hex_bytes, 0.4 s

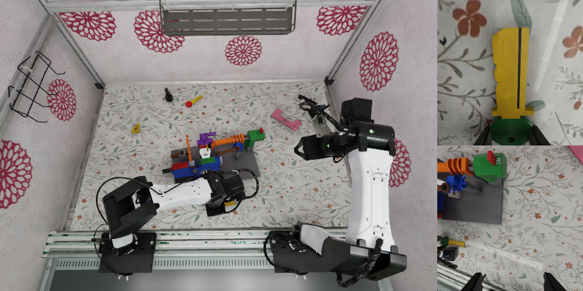R 257 636 299, -30 89 34, 94 22 25, 48. L -28 892 174, 0 100 -1, 19 -1 -98, 33. Camera 905, -1 90 44, 100 2 0

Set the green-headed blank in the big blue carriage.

7FD8048018008008007937777D9624808773815FFF
